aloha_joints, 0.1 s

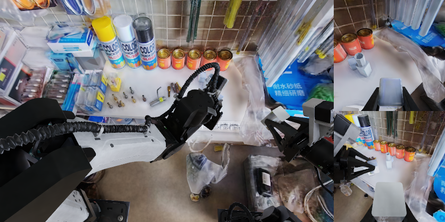R joints -42 55 24 -21 -68 -48, 250 -246 149, 79 53 -29, 55 -83 -3, 30. L joints -49 102 44 35 -9 -7, 333 -113 102, 72 -58 -38, -62 -79 4, 29. Camera 56 0 549, 46 6 -89, 7 -100 -3
[-0.857, 1.781, 0.770, 0.612, -0.163, -0.114, 0.31, -0.734, 0.965, 0.426, -0.362, -1.193, -0.831, 0.32]

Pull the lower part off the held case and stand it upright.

[-0.911, 1.986, 0.901, 0.720, -0.442, -0.203, 0.00, -0.768, 0.928, 0.384, -0.117, -1.146, -0.632, 0.00]
